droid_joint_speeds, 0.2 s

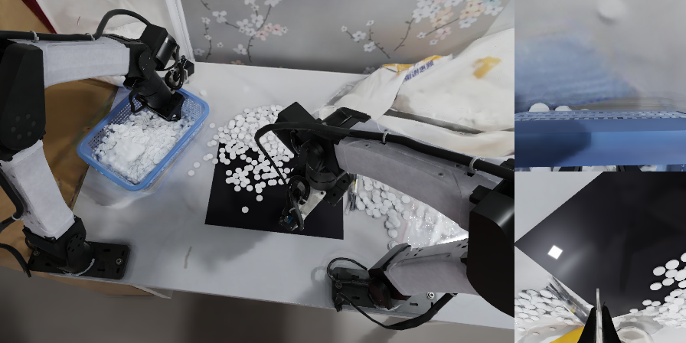R joints 45 81 50 -58 10 -103, 180 -174 63, 14 -10 -99, 53 84 -1, 3. L joints -17 111 71 -40 3 10, 367 192 19, 17 -9 -98, -46 -89 0, 26. Camera -106 -81 704, 44 6 -90, 11 -99 -1

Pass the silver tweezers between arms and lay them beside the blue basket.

[0.00, 0.00, 0.00, 0.00, 0.00, 0.00, 1.00, 0.00, 0.01, 0.07, -0.06, 0.00, 0.00, 0.72]
